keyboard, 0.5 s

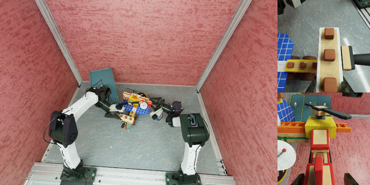R 90 724 514, -88 -3 48, 1 -100 -5, 58. L -111 721 390, 72 63 -27, -34 -1 -94, 31. Camera 896, 1 77 64, 100 -1 0

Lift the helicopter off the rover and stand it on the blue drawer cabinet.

R> a3 w1 L> x31
